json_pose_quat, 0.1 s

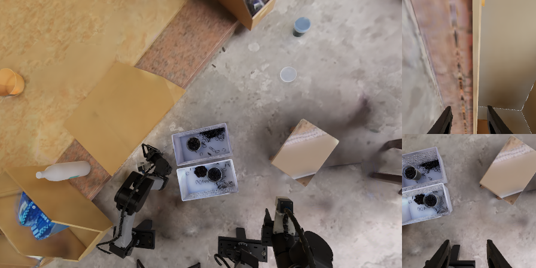R 248 -336 419, 42 1 -91, 0 -100 -1, 43. L 439 252 76, 67 72 -14, 11 9 99, 42. Camera 450 -202 1021, 6 16 -99, 2 -99 -16
{"right": {"position": [0.248, -0.336, 0.419], "rotation": [0.003, -0.976, 0.000, -0.217], "gripper": 0.043}, "left": {"position": [0.439, 0.252, 0.076], "rotation": [0.235, 0.282, 0.702, 0.611], "gripper": 0.042}}

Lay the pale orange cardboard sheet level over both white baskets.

{"right": {"position": [0.249, -0.338, 0.419], "rotation": [-0.001, -0.976, 0.001, -0.219]}, "left": {"position": [0.444, 0.257, 0.077], "rotation": [0.234, 0.284, 0.701, 0.610]}}
